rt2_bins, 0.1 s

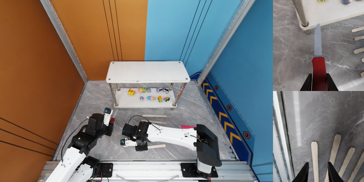R 125 39 64, 2 3 -100, 100 8 2, 34. L 232 226 139, 66 -22 -72, -32 -95 0, 25. Camera -53 58 797, 64 0 -77, 0 -100 -1

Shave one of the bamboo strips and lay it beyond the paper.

0 128 128 128 128 129 128 164 128 128 128 128 128 128 255
